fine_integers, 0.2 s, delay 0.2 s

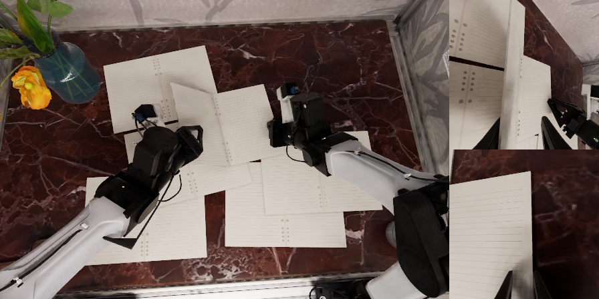R 426 -153 17, 54 29 -80, 16 -96 -24, 23. L 378 57 114, 68 -41 -60, 18 -71 69, 40. Camera 154 8 758, 27 -3 -96, -6 -100 2
42619,-15322,1691,-27373,-1171,-8344,2274,37845,5663,11383,22861,5702,8273,3995

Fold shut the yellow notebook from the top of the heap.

42526,-15667,1596,-27543,-1050,-8239,5790,37877,6675,10967,21944,5152,6820,3961
